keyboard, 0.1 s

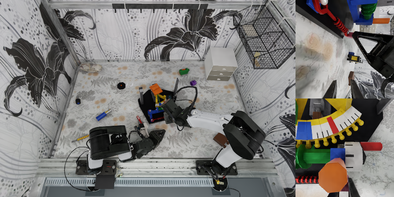R 128 852 403, -8 85 52, 97 -5 23, 15. L 76 854 294, 70 32 64, 24 -95 21, 20. Camera 903, -1 86 52, 100 1 0

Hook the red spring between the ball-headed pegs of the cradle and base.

R> d1 f1 x15
